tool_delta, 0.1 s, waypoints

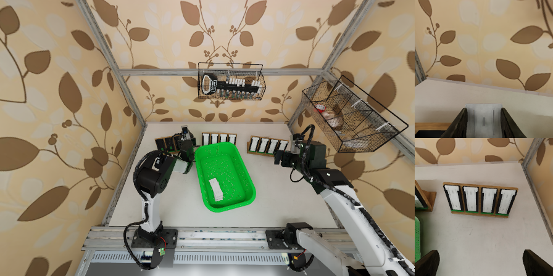R 370 564 362, 7 63 77, 100 -1 -9, 94. L -138 641 571, -21 1 98, 98 0 21, 38. Camera 792, -1 77 63, 100 1 0

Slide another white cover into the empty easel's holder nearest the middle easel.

R501500500500500500501 L498500500501497501514
